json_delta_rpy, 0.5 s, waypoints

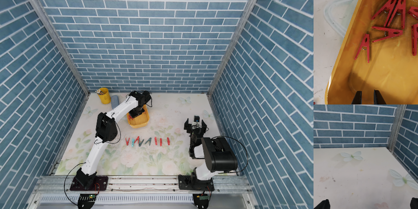R 359 -341 128, 97 -22 -13, -20 -97 11, 92. L 425 89 93, 19 29 -94, 63 -77 -11, 15. Camera -127 -67 879, 64 -1 -77, 0 -100 1

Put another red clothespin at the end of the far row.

{"right": {"position": {"x": -0.1, "y": -0.1, "z": 0.0}, "rotation": {"roll": 0.0, "pitch": 0.0, "yaw": -0.1}}, "left": {"position": {"x": 24.5, "y": 21.5, "z": -64.6}, "rotation": {"roll": -1.5, "pitch": -2.2, "yaw": 0.4}}}
